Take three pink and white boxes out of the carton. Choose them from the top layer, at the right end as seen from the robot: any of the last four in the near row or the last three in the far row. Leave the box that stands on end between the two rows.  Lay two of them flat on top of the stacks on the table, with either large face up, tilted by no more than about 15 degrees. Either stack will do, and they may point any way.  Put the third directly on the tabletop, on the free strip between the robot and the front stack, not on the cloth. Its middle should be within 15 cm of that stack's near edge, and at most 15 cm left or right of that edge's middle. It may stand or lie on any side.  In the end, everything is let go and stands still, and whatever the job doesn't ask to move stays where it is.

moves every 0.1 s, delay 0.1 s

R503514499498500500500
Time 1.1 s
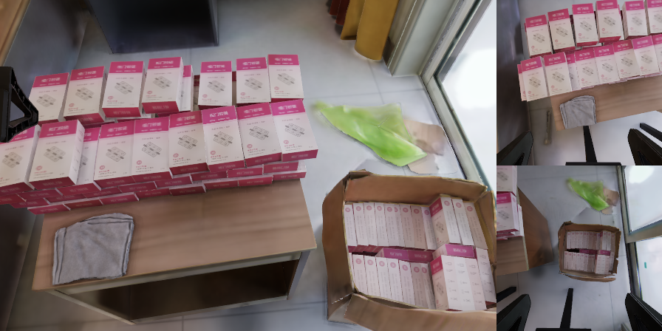C559 R578573302505587548600497495092 L429573311499587549600501499092

R507527498496501501500
R509537497494501501500
R511536495495501500500
R510535494496501500500
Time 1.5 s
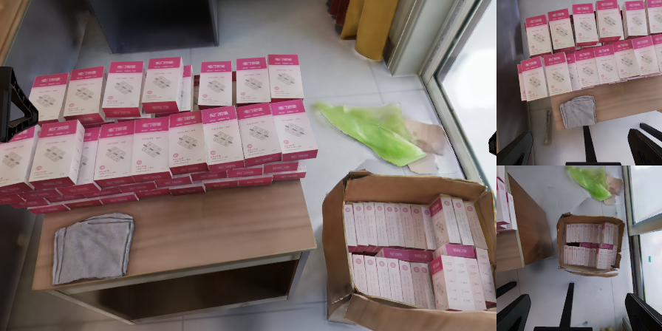C559 R580585302504591540600498494092 L429573311499587549600501499092

R507520495
R507520495499500499500
R509524497499500499500
R511533495497500500500
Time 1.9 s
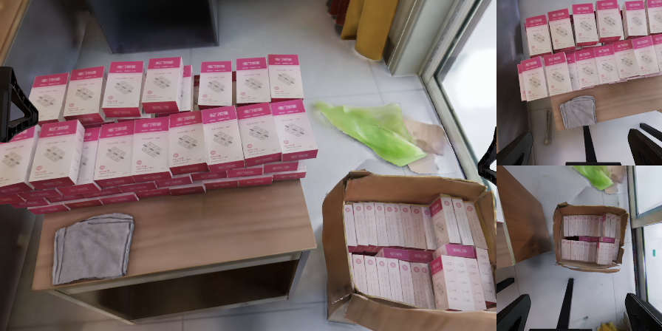C559 R582595301504593536600499493092 L429573311499587549600501499092

R509525496497500500500
R509526497497500500500
R510531499497500500500
R511540496494501500500
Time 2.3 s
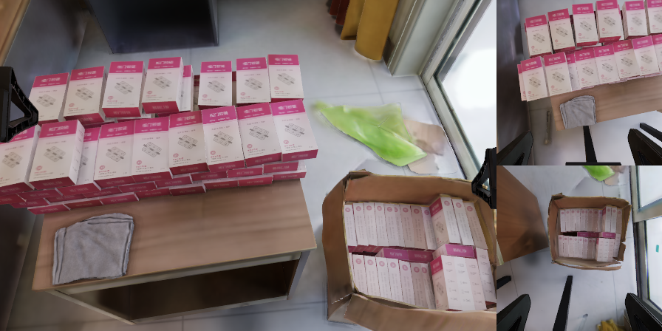C559 R586607300504595531600499491092 L429573311499587549600501499092

R508531496495500500500
R509530496495500500500
R512533498495501499500
R514541496493501500500
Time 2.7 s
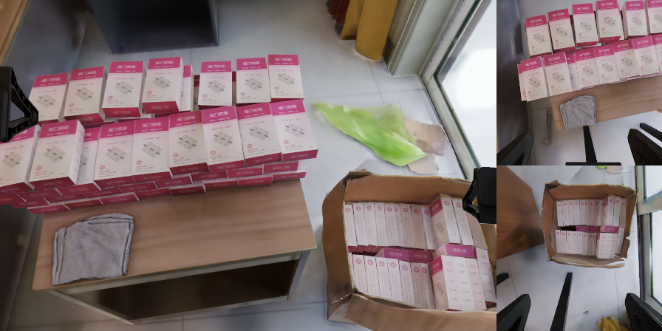C559 R588618299503597526600500490092 L429573311499587549600501499092

R511532495494501500500
R511531495494500499500
R512533497495500499500
R513541496493501500500
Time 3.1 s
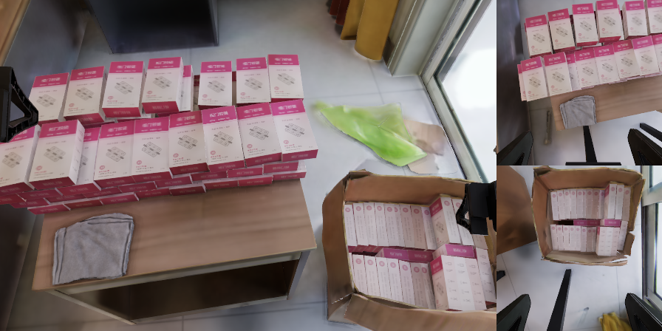C559 R590628299502598521599500489092 L429573311499587549600501499092

R510532494493501500500
R510531495494501499500
R512533497495501499500
R513542494493501500500
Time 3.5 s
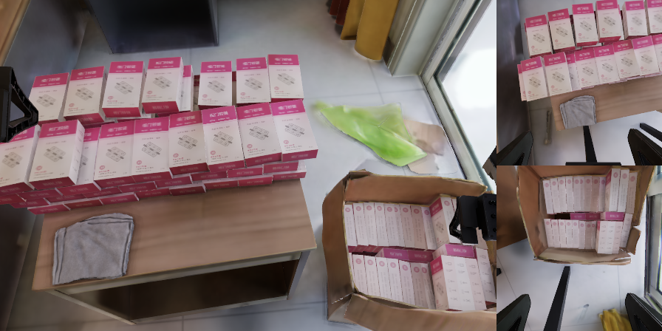C559 R593641298502599514599500487092 L429573311499587549600501499092

R510533493493501500500
R509532494494500500500
R510534497495500499500
R511542494493501500500
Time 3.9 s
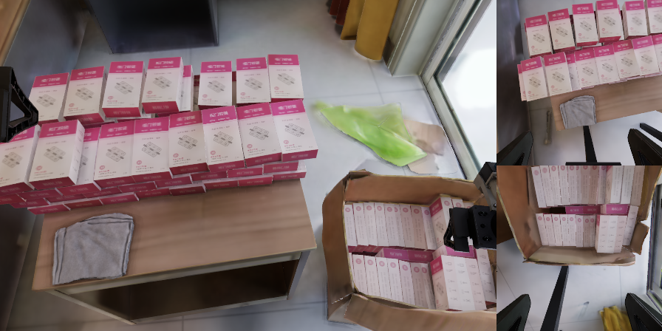C559 R596651298501600509599500487092 L429573311499587549600501499092

R507533492493501500500
R507532493494501500500
R509534497496500499500
R509542495494501499500
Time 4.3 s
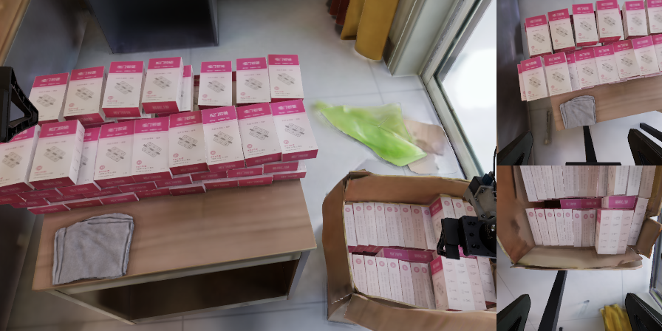C559 R597664297500600503599500485092 L429573311499587549600501499092

R507532493494500500500
R506532494496500499500
R509534499
R508541497
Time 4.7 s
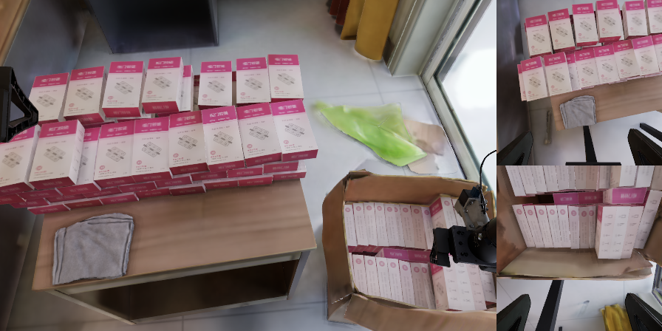C559 R599674297501600501599499485092 L429573311499587549600501499092

R504533492
R503533492
R504533496
R504536495
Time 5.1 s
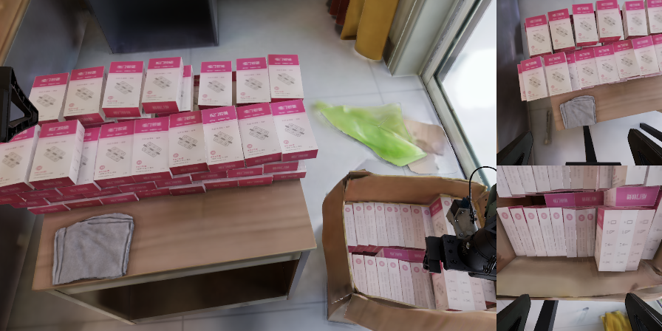C559 R599686296501600500599499485092 L429573311499587549600501499092

R504532495
R506519499
R507514503
R509513507
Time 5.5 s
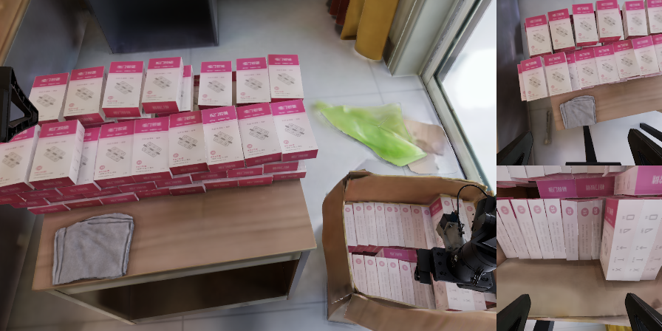C559 R598695293499600497599500485092 L429573311499587549600501499092

R509514507
R508513505
R508511505
R508510506
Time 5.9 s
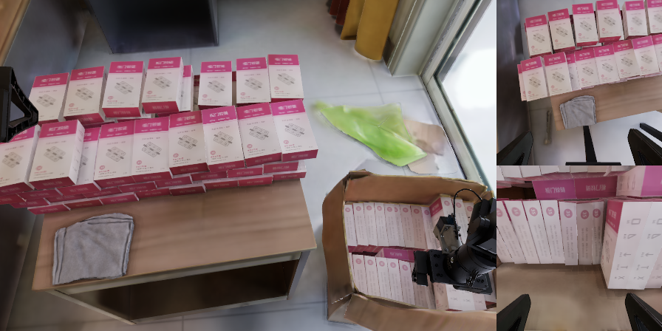C559 R598699293499600497599500485092 L429573311499587549600501499092

R508510506
R508510506
R508508506
R508505505
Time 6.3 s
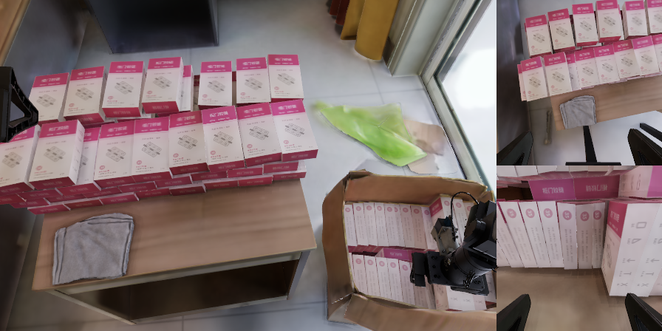C559 R598701293499600497599500485092 L429573311499587549600501499092

R508503505
R508502506
R508502505
R508502505
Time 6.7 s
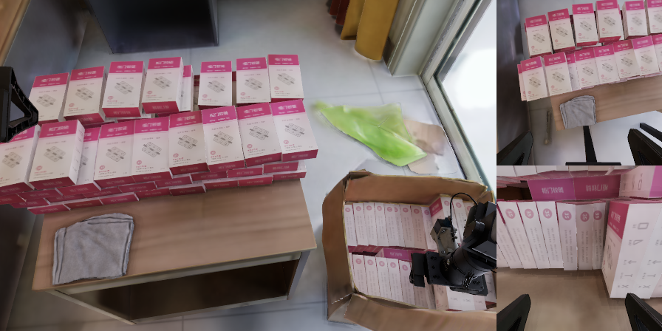C559 R599702294500600498599500485092 L429573311499587549600501499092

R507502504
R504501502
R502501501
hold
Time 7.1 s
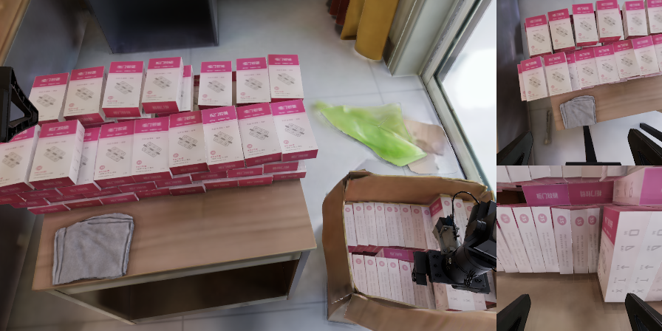C559 R600702295501600498599499485092 L429573311499587549600501499092

hold
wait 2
R500508503
R500516506
R499521504
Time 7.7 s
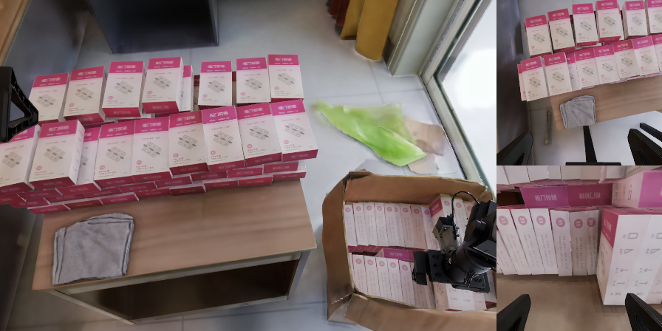C559 R601706296501600499599498485092 L429573311499587549600501499092

R497521502
R497515501
R498511501
R495506499
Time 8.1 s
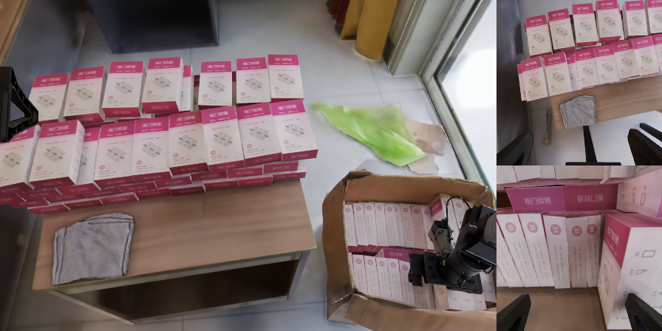C559 R601710296501600498599498485092 L429573311499587549600501499092

R492505496
R485504497
R477504498
R469504499
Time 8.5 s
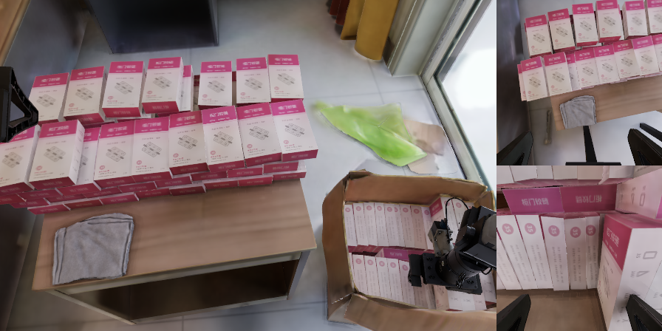C559 R601711296504600499599496485092 L429573311499587549600501499092

R462503500500500504500
R457503500500500505500
R456502499500501506500
R459502499500501507500
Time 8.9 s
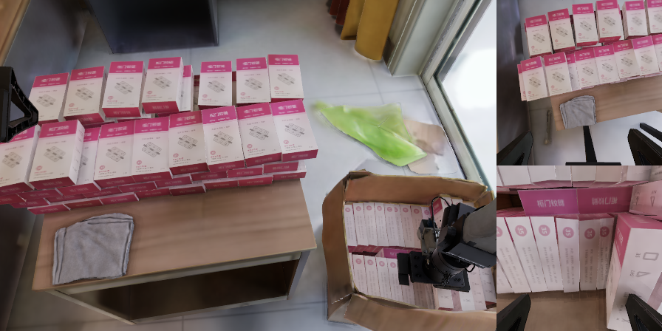C559 R593711298506600499599493487092 L429573311499587549600501499092

R466502497500502506500
R475501495499503505500
R481500493498503504500
R495496496506502503500
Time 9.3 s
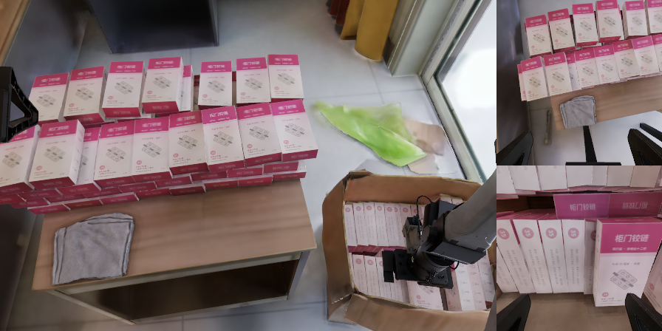C559 R588711299505600501599496486092 L429573311499587549600501499092

R505493499513501501500
R512489501517499501500
R517486502518498501500
R509486503513497502500
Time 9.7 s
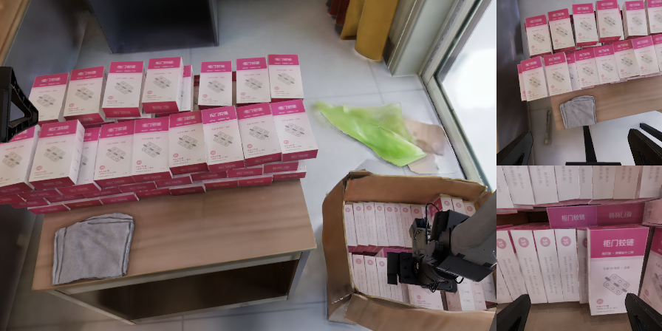C559 R593711300508598518598495483092 L429573311499587549600501499092

R507489505513496502500
R507490509514495502500
R508492509514496502500
R500496500508496503500
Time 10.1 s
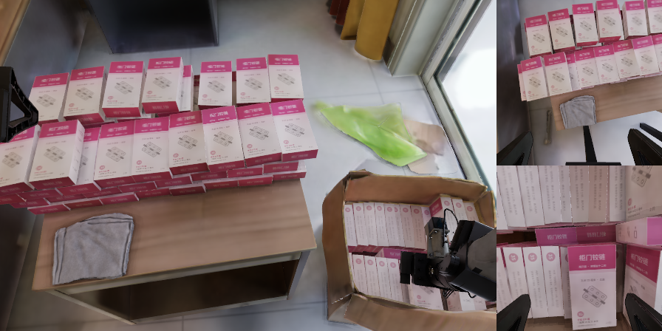C559 R600708304511593534598495483092 L429573311499587549600501499092

R494500496506496504500
R493502495505496504500
R495503495505497504500
R496502497506497504500
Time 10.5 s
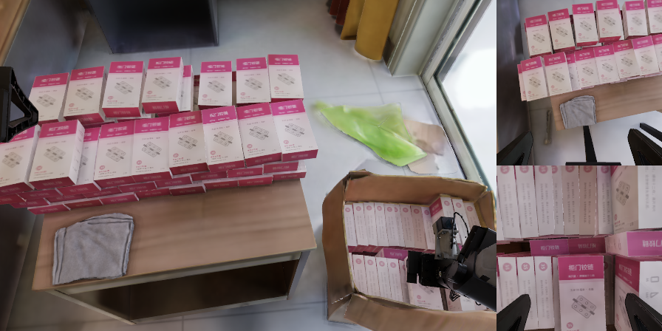C559 R602708304511591541599495484092 L429573311499587549600501499092

R496501498506497504500
R496501498506497504500
R493501498505497504500
R491500498503497504500
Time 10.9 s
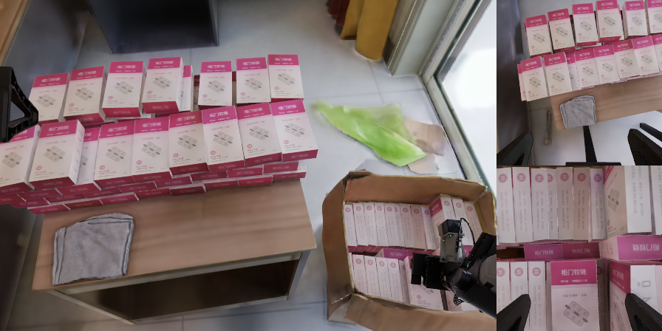C559 R604709304511588547599496484092 L429573311499587549600501499092

R489500497501497504500
R490499497501497504500
R490499497501498504500
R491499497501498504500
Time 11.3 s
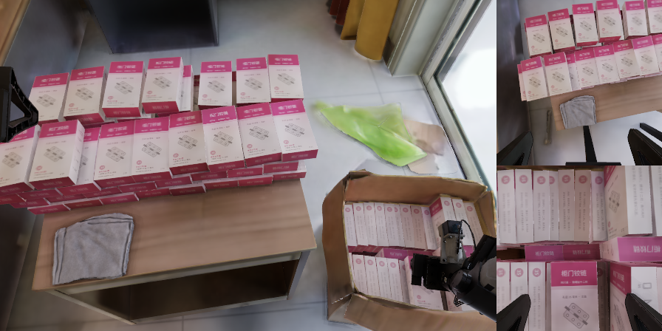C559 R604709305509587548599497486092 L429573311499587549600501499092

R492499498500499503500
R494500498
R497500499
hold
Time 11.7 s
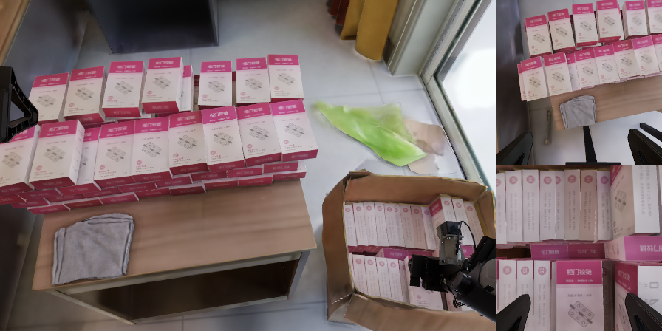C559 R602709304507587549599499487092 L429573311499587549600501499092

hold
hold
R497512499
R496522499500499500500
R496527497
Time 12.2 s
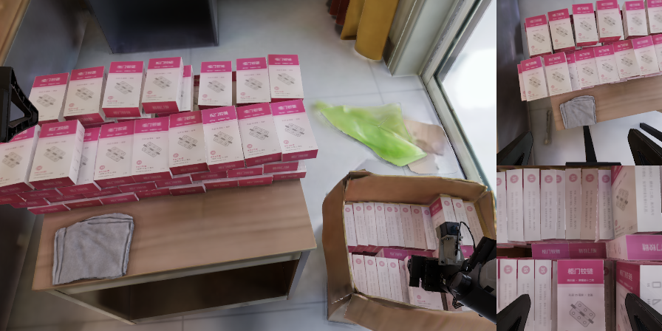C559 R601712303507588548599500487092 L429573311499587549600501499092

R499524501
R503518507
R504515508
R503513507
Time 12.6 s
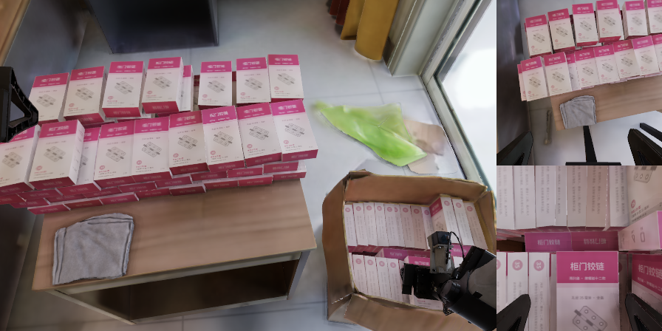C559 R600719302506588547599501487092 L429573311499587549600501499092

R502509506
R503509506
R503510506
R503511505
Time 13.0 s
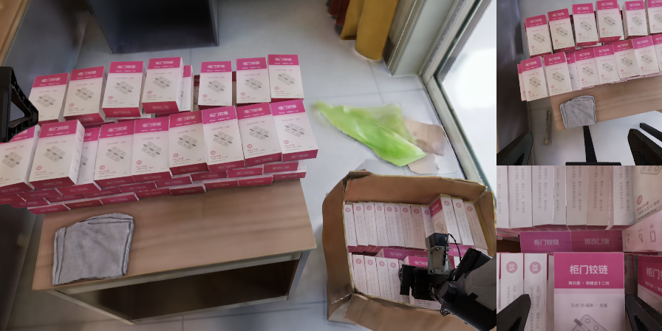C559 R600721302506588547599501487092 L429573311499587549600501499092

R503512505
R503509505
R504504506501500498495
R505501507502500498495
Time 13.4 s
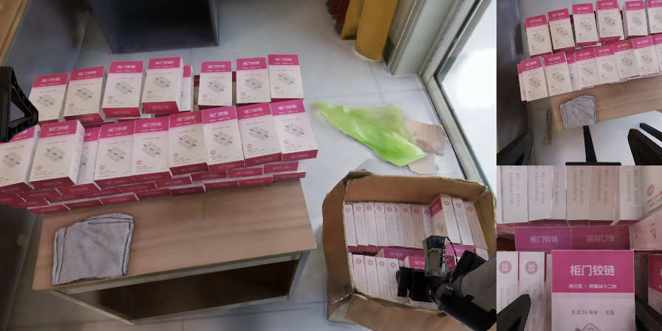C559 R600724302505588547599501487091 L429573311499587549600501499092

R505501507502500498490
R504501506502500498490
R504501506501500498490
R502501503500500499490
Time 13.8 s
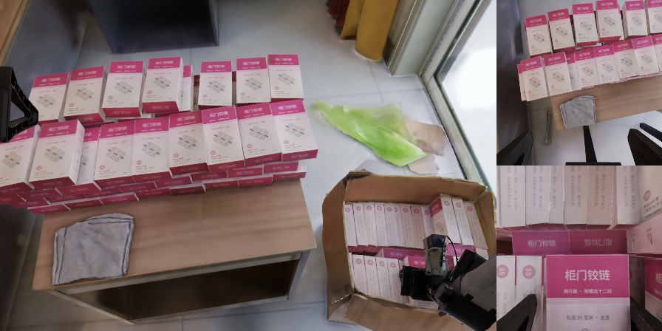C559 R601724303506587548599500487077 L429573311499587549600501499092

R501501501500500499490
R500501500500500499490
R499501499500500500490
R499501499499500500490
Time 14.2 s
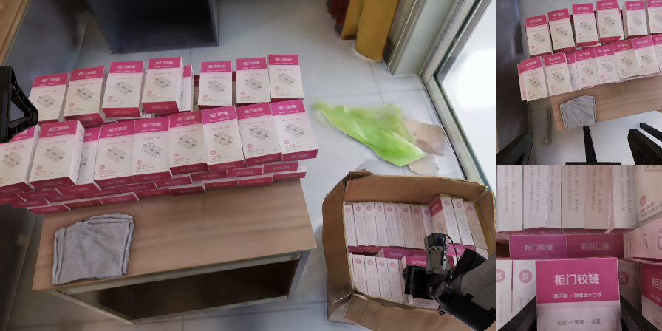C559 R601724303507587549599499487063 L429573311499587549600501499092

R498501499499500500490
R498501499499500500490
R498501499500500500495
R499500499500500500495
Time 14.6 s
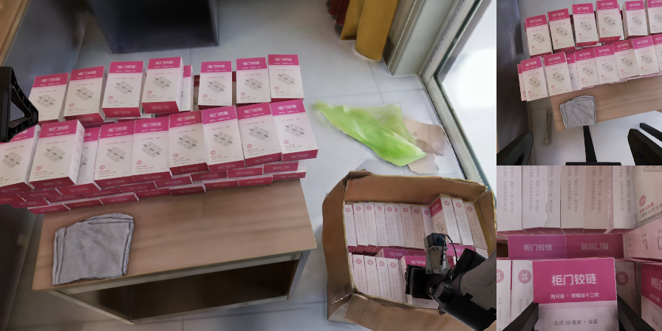C559 R601724303507587549599499487062 L429573311499587549600501499092

R499500499500500501495
R499500499500500501505
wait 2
R498486500
R498472501
R497450503
R503430512503500498500
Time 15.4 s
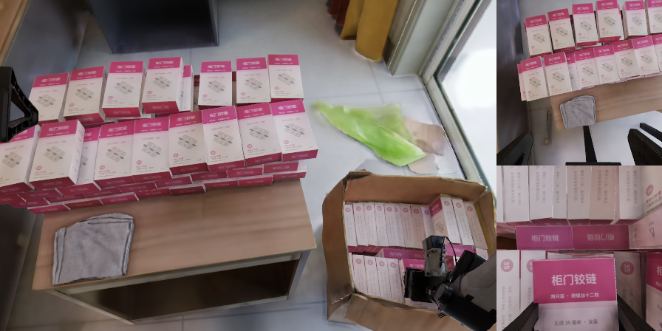C559 R598718300504590544599502488062 L429573311499587549600501499092

R510417521506500496500
R509415519506501496500
R506417518505501496500
R503418519505501496500
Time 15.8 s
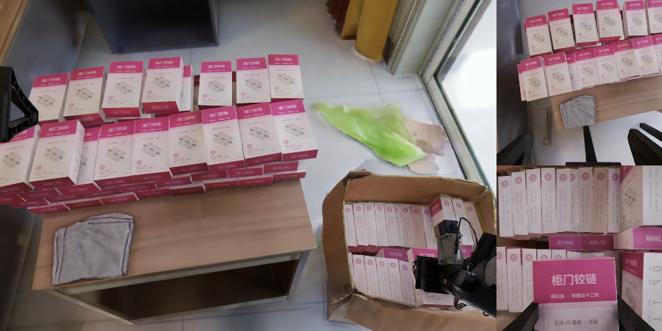C559 R597697302503590544599503489062 L429573311499587549600501499092

R499419523506501496500
R497420527506501495500
R491423531507499495500
R487425534507498495500
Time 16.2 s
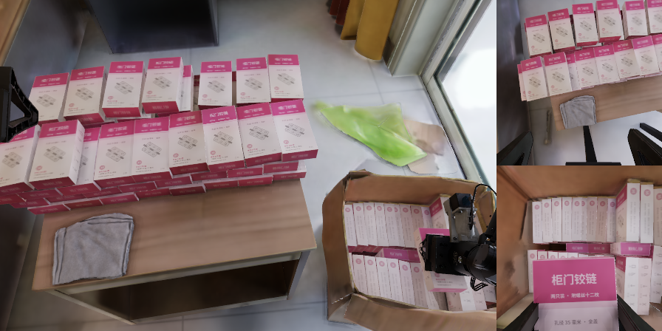C559 R592674306501590543600503492062 L429573311499587549600501499092

R484428540509497495500
R484426548510497495500
R482426551511497495500
R480425551511497496500
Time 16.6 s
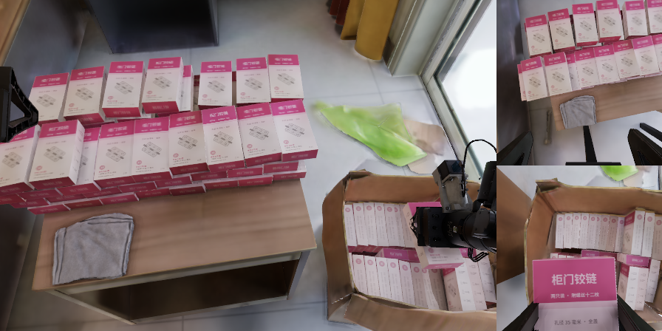C559 R581655316497590543600503501062 L429573311499587549600501499092

R479425550511497496500
R478423549511497496500
R488440537511500496500
R485440536512500497500
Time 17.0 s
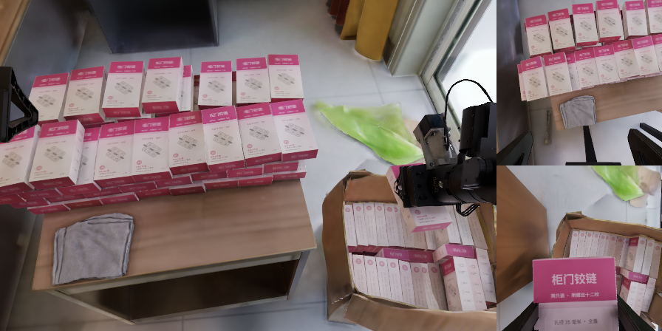C559 R572641327494589546600502508062 L429573311499587549600501499092

R478438534509499498500
R464432539510497498500
R475443535512498498500
R473450530510499498500
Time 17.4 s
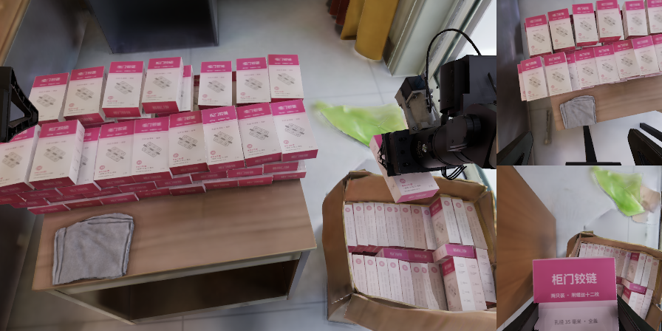C559 R561627336492587549599502514062 L429573311499587549600501499092

R473461521506501498500
R467461524507502498500
R466463523508502499500
R479471518506504499500
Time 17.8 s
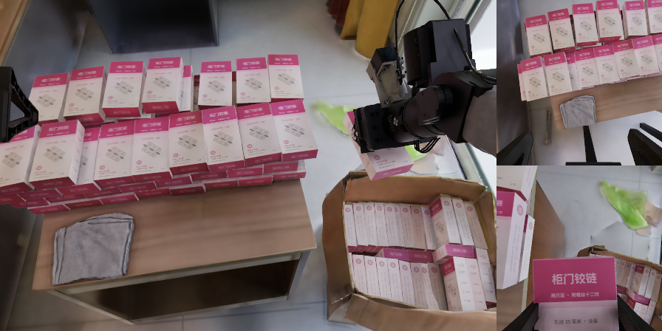C559 R547620340490586549598501518062 L429573311499587549600501499092

R479473517506505499500
R475474516506505499500
R467473517507504499500
R475474515507504499500
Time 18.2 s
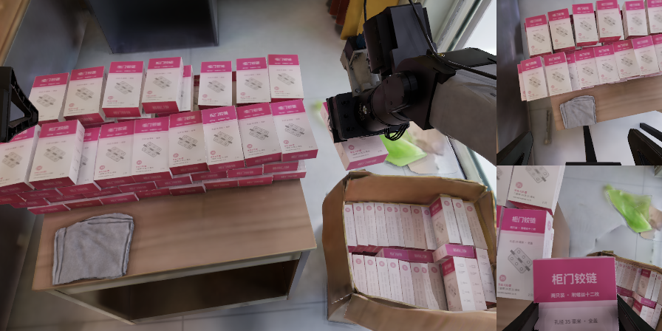C559 R538618342490587549598500518062 L429573311499587549600501499092

R475477514507505499500
R474479513507506499500
R466479513507505500500
R474479511507505500500
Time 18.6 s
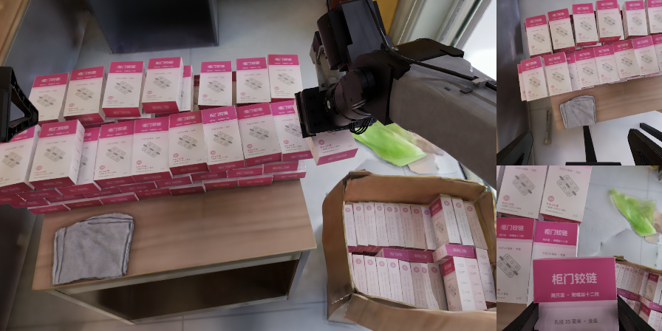C559 R524617343491586550598500519062 L429573311499587549600501499092

R474479512507505500500
R473479512507506500500
R465480513507505500500
R473481511507505500500
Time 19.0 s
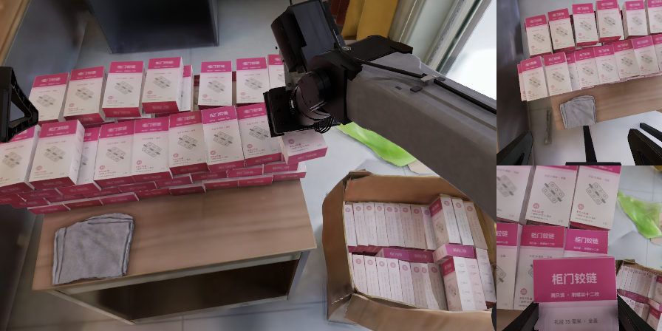C559 R514617344491586550598499518062 L429573311499587549600501499092

R473481512507505500500
R472480512508506500500
R465479513508505500500
R472479511508505501500
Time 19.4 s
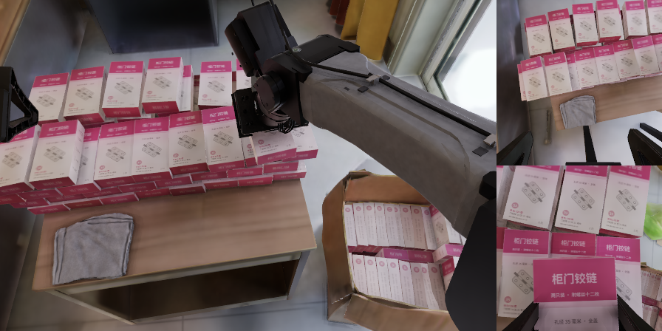C559 R501617344492586551598499518062 L429573311499587549600501499092

R472479512508505501500
R472479513508505501500
R465479514508505501500
R472480511507504501500
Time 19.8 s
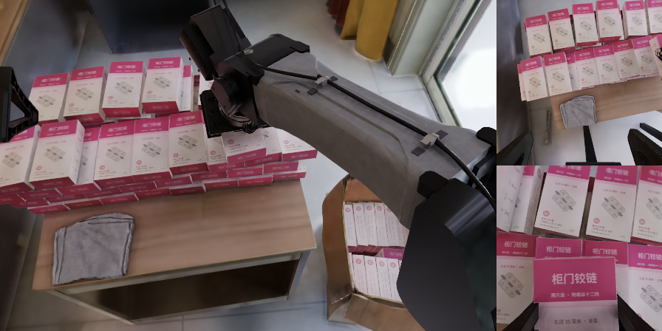C559 R491617345492585552598498518062 L429573311499587549600501499092

R472485510507505501500
R472487512507505501500
R470489513508505501500
R480488510507504501500
